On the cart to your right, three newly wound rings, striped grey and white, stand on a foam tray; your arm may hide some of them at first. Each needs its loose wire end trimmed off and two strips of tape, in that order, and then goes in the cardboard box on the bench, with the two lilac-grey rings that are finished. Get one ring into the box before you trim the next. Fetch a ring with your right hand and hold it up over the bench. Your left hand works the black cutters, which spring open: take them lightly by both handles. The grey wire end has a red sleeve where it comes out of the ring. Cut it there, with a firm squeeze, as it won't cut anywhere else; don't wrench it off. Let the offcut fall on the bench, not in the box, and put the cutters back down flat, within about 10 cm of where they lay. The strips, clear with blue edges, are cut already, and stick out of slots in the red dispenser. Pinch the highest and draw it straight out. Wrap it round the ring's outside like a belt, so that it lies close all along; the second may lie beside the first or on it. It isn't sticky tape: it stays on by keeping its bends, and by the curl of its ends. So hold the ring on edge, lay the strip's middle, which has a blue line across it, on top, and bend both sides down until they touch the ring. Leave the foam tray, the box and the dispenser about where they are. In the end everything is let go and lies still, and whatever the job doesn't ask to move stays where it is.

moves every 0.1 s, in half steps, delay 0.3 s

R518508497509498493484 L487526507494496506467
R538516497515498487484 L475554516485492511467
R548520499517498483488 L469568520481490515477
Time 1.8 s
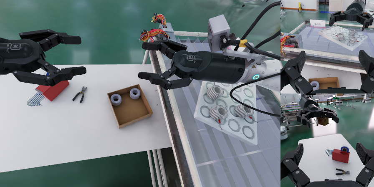C561 R502560306401509511511503599099e611557245 L477562308594514530531495405098e379549226

R532512500511498489500 L479542515489492511494
R530510498511498489500e522462497 L477540516491492511500
R540518497515496483500e526452496 L473554520485490513500
R550516501517498481500 L466564526483488517500
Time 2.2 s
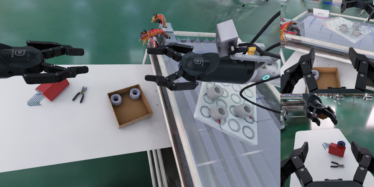C561 R509563305402516510509493599083e613553245 L473572311591523533536489408066e378547226

R548516499517496481500 L466560530485488517500
R546520495515494481500 L468558532487488517500
R544518497515494481500 L468558532487488517500
R544518497515494479500e516452501 L468556534487486517500
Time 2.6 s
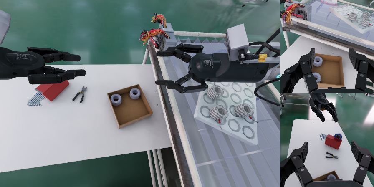C561 R516566305404526510505481598083e617546245 L467583315586536537545483412066e377544226

R544518497515492479500e520440497 L468554536487486517500
R546512501515494481500 L468554536489488517500
R546508503515494481500 L467552538489486517500
R544512499513492481500 L467554538489486517500
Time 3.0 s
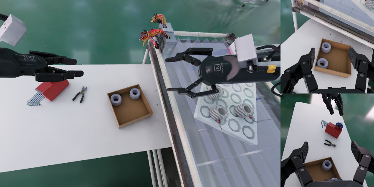C561 R525571303408539508496470595083e619539246 L460595322577550540555479419066e377542229

R542508501513492481500 L469552540489486517500
R542506501513492481500 L469554538489486517500
R542508501513492481500 L469554538491486517500
R540508503513492481500 L470552536489486517500
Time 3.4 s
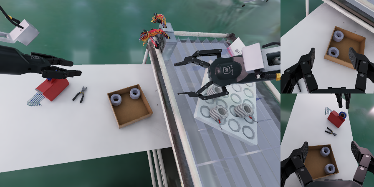C561 R534575302414551507485463592083e621527246 L453606330566562542566479428066e378541234

R540508503513490479500 L470552534489486517500
R540512501513488479500 L470556532491484517500
R536510500511488481500 L470556528491484517500
R538512499509488479500 L472554522491484517500
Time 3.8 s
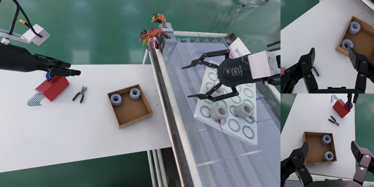C561 R542578302422562506473458587083e622517246 L447618337553573543576481438066e380540241

R540512499512488477500 L473558520491484517500
R534510500511488481500 L475556514493486516500
R536512498509486481500 L480556507493484516500
R538514497507486478500 L478562499493484516500
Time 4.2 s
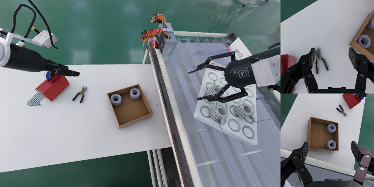C561 R551581301432573505460456580083e621509247 L440630342538582542586486451066e384541247

R536512498507486480500 L482564495493486516500
R536514498507486480500 L487566487493486512500
R538514499507486480500 L495568480495490510500
R538514497507484480500 L494572476495490510500
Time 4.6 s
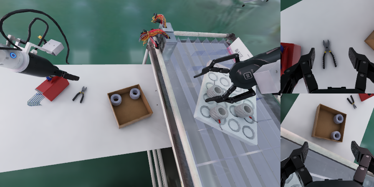C561 R558584300442582504446458573083e620504247 L435642343523588541593493463066e388544252

R524510498503490486500 L499544486497494508500
R524508498503490488500 L507542484
R534512496505486484500 L510554477500498502500
R540516497505484480500e490472501 L510568467
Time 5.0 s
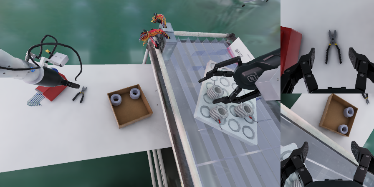C561 R565587300453588503434463565083e618499248 L432656339513591539596498472066e393550253

R526510498503490488500e490474501 L509542483500500502500
R534510500503486484500 L504516494
R552518497506476476500
R564524496506472472500
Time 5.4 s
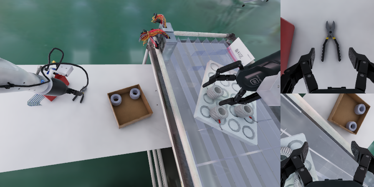C561 R572590299462593501425469558083e617496249 L434666334511592539596500473066e395556251

R566524496504472474500
R562522496504474476500
R554522496501478480500
R544518495501482486500
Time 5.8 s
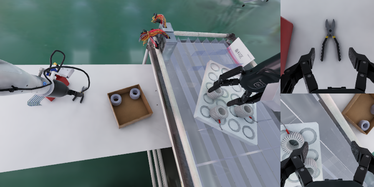C561 R583594298477597499412480543083e615493250 L434667334510592539596500474066e395557250

R524510498501490492500e494484500
R518508497498492494500e492482499
R520504503500490494500
R522506501500490494500
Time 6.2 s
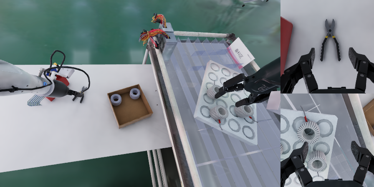C561 R593598297490599498405491530083e614492251 L434667334510592539596500474066e395557250

R520508497500492494500
R516508497500494494500
R514506497500494496500e494488500
R514506499500494496500e494486500
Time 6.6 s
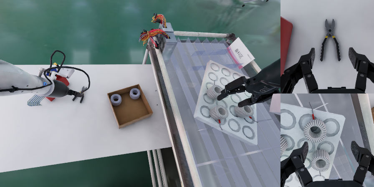C561 R597599297494600497403495523083e613490251 L434667334510592539596500473066e395557250

R512502503500494496500
R508502503
R506502500
R504502498
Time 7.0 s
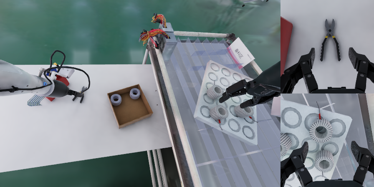C561 R600600296497600497402498519083e613489251 L434667334510592539596500473066e395557250

hold
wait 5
R508528499500496500500
R516556495
R517560491500496500500
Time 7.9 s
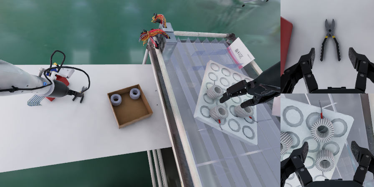C561 R601601296498600497402499518083e613489251 L434667334510592539596500473066e395557250

R511552493 L498530500
R506548496 L496560500
R506548494500498500500 L494572498
R504538494 L498556500
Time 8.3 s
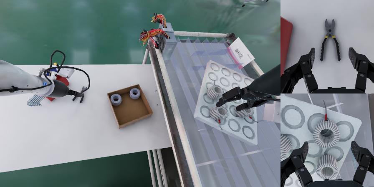C561 R603610296498600497401499515083e615493250 L434668335510591539596500473066e396557250

R502528496 L500540500
R500514500500500500463 L500520502500500500476
R500506498500500500463 L498506500500500500476
R500502498500500500473 L500500500500500500484
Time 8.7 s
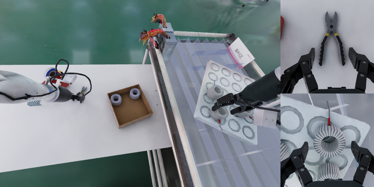C561 R604618295498600498401499514083e617497250 L434680334510592539596500474066e400562250

R500502498498500500485
R500502498498500502485
R500502498500500500485
L498500500500500500507
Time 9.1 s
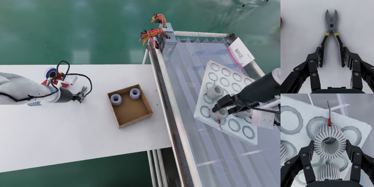C561 R604620295498600498401499513061e617498250 L434682335510591539596500474046e401563250

R498454500 L491466507
R496406502500502502490 L483432517
R470422524502510502490 L481426511503498492500
R447460539502518502490 L487440491503500486500
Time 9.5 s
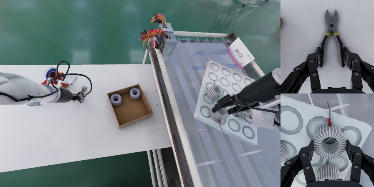C561 R604618295498600497401499513061e616497251 L434681334510592539596500473046e400563249

R439478540502516502490 L486452477501500486500
R439490540502516502490 L492460469501498482500
R437498540500518504490 L499470460501500478500
R435502540500518504490 L495476452501498478500
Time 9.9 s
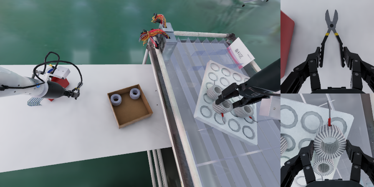C561 R598606299497600498403497523061e613491253 L431669334516591539596495473046e392556246

R456502527502510502490 L496480474503496484500
R456502527502510502490 L500482472501498486500
R446504532500518502490 L507478462501500482500
R433504542500518504490 L501478452501500480500
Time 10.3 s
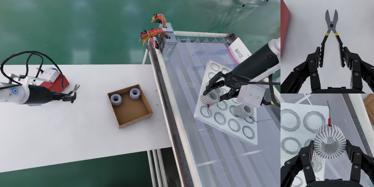C561 R586606307494600500407495535061e606488261 L430663325528587540594482472046e384552236

R456502527500510502490 L500486470501498486500
R454504523500510502490 L500486472499496488500
R442506528500518504490 L506480464501498484500
R429508535502518506490 L503480452501498482500
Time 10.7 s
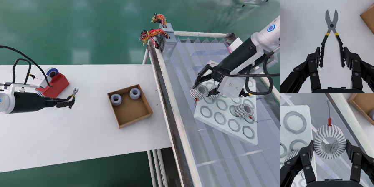C561 R576607313492600501411493546061e601488267 L432660316539583540591471471046e379550227

R454506523500510504490 L500488468499498488500
R453506517500510506490 L502486470499498488500
R439510520499518508490 L509480462501500486500
R426512523499518508490 L507484448497500484500
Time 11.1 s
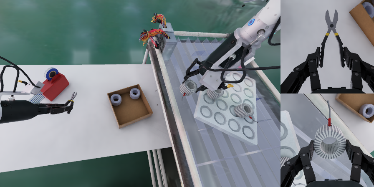C561 R566608319490599502417491556061e595488272 L433656308547579540588462471046e377548219

R451508515498510504490 L504488468499500488500
R449510511498510506490 L504488470499498488500
R435516510497518510490e489520517 L507482458499500486500
R423518511497518512490e489522517 L507482448499500484500
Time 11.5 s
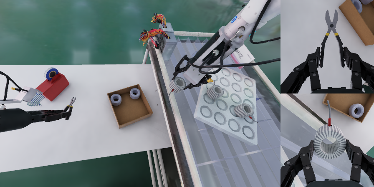C561 R555610323486599503425487565061e591489276 L435653300555574539583454470046e376547213

R454514505500510506490 L504488470499498490500
R452516501497510508490 L508486470499498488500
R438518502497514512490 L512478465499500484500
R426522501497516514490 L515482453497500482500
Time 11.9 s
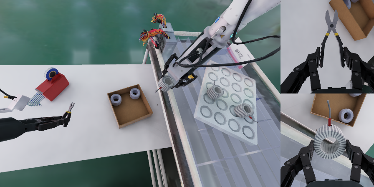C561 R543613325480598503434484573061e588492279 L437651291562569538579446469046e376547208

R448514499497510508490 L512486473499502488500
R450516495495510510490 L512492503
R436520492495512514490 L514490529500500496500
R427526487495514516490 L516492533
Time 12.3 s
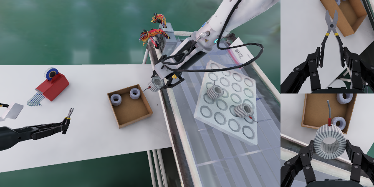C561 R532616325474596504443481580061e586495281 L439647283569562537573438470046e377548206

R451516491495510510490 L511498521
R453516491495508510490 L503500508
R439522488495512514490
R429528481493514518490e506542506
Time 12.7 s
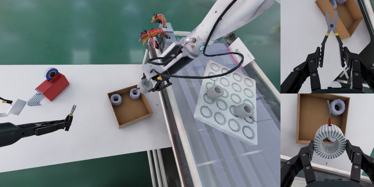C561 R521621324466594503452479585061e585498283 L442646287570561537571436470046e378550208

R453518487495508512490e506532504
R457520489495508512490
R441522488493512516490
R431528481491514517490
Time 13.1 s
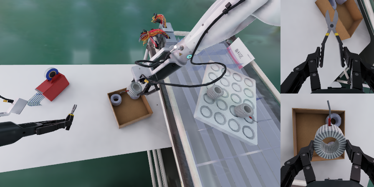C561 R509625321458591503461479590061e585504284 L442646288570561537571436470046e378550209

R455518487493510510490
R453518485493508510490
R437522486493510516490
R429528477489512517490
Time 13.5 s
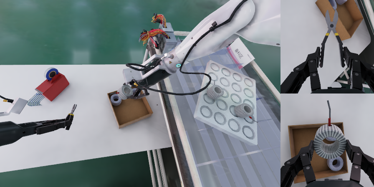C561 R499630319450586503470480593061e585511285 L442646288570561537571436470046e378550209

R453518485493508512490
R453516489493508512490
R439520488491512513490
R431528481489512515490
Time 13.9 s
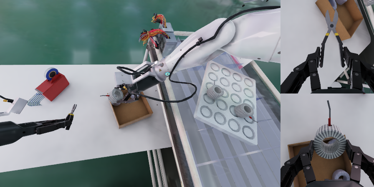C561 R488634316442582502479482596061e584518286 L442646288570561537571436470046e378550209

R453518487491508511490e492546499
R455518487491508511490
R441522486491510513490
R435528480487510513490
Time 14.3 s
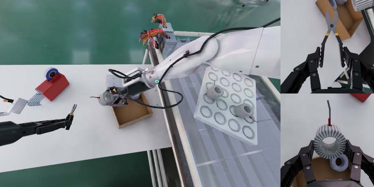C561 R477639314435576502487486598061e582527287 L442646288570561537571436470046e378550209

R451518485491508509490
R459514489493506510490
R461512489493506510490
R465514488491506507490
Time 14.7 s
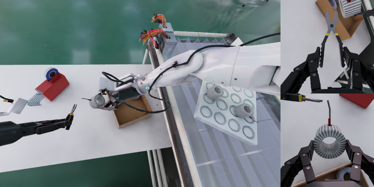C561 R467643312429571502495492600061e579537286 L442646288570561537571436470046e378550209

R469510490494504506490
R474506494496502506490
R478504493496502504490
R482504493496502504490
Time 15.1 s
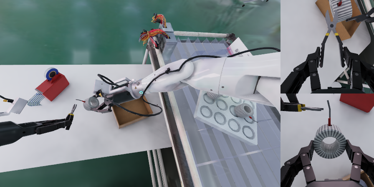C561 R460646310426567502499496600061e577544284 L442646288570561537571436470046e378550209

R482504495498502504490e495522492
R482504495496502504490
R484506493496502504490
R488502495
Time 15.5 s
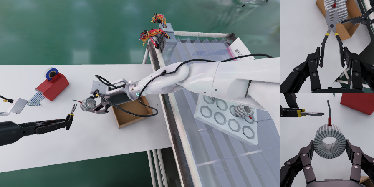C561 R457647309424565502501498600061e575548284 L442646288570561537571436470046e378550209

R492500497
R494498502
R496498500
R496498498
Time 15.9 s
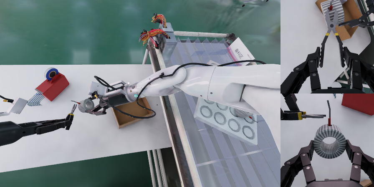C561 R455648308423564501502500600061e574551282 L442646288570561537571436470046e378550209

R496496500
R496498500
hold
hold
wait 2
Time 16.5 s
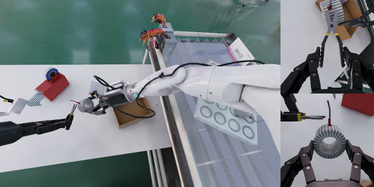C561 R454648308423564501502500600061e574551282 L442646288570561537571436470046e378551209

L507502511
L514506523
L514502527
L506498524
L501498514500498500490
L500498504
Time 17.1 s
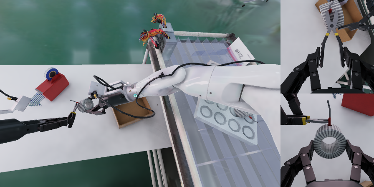C561 R454648308423563501502500600061e574551282 L444646291571561537571436470046e378552211

L500500500500500500460
L500498500500500500460
L502496500500500498470
L504498498500500498472
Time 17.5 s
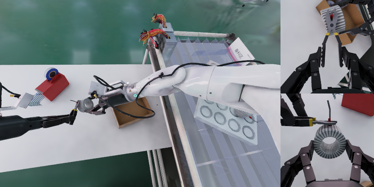C561 R454648308423563502502500600061e574551282 L444646293570561537571436470035e379552212

L504498498500500500472
L504498500500500500472
L502498498500502500514
L502498498500502500514
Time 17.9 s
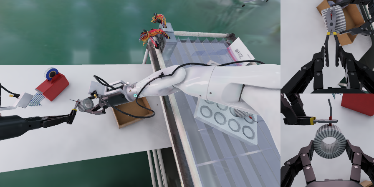C561 R454648309423563502502500600061e574551282 L444646294570561538571436471028e379552212

L502498500500500500511
L496502502
L494504502
L496502502
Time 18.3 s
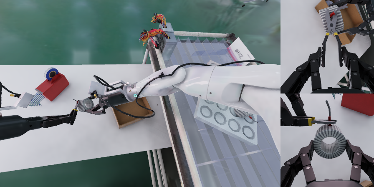C561 R454648309423563502502500600061e574551282 L445646293571560537571436470042e379552212

L496502502
L482512497501498508500
L468520494501498516500
L473526520501498522500
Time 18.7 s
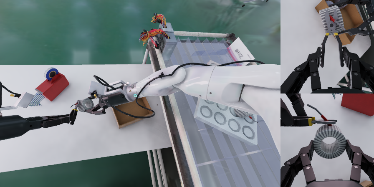C561 R454648309423563502502500600061e574551282 L445646293570561537571436470044e378552212

L482528553502498526500
L488526565504500526500
R499494518504510504490 L485526567504502524500
R498488536507518509490 L485526567502500524500
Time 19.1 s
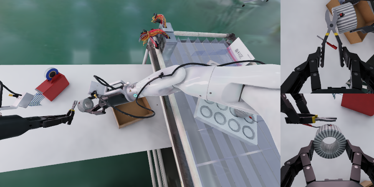C561 R454648308423563502502500600061e574551282 L440650296562569538579445472044e377549212

R505490546507522511490 L489524567503500522500
R508496533504514506490 L493512542503504514500
R506498526504516506490 L493514542501502516500
R502492534507520509490 L486526553499498522500
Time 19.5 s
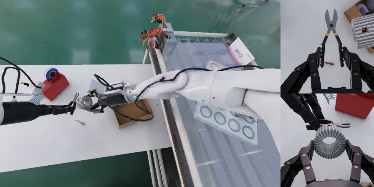C561 R453646313420560510510498599061e576553280 L437656309548578540587459474044e378549221

R506492536507522511490 L493524568502504524500
R505490540509526513490 L496530566502504528500
R507490539509530517490 L496538560500502534500
R507498520505520510490 L501526538500504524500
